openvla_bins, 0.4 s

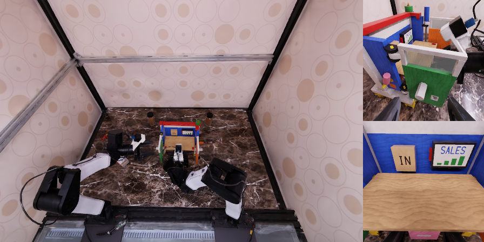R -12 171 879, 4 -59 81, 100 2 -3, 46. L -163 143 826, 94 -1 34, 23 74 -63, 63. Camera 885, -1 -64 -77

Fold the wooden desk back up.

128 128 128 128 128 128 98 128 128 128 128 128 128 173
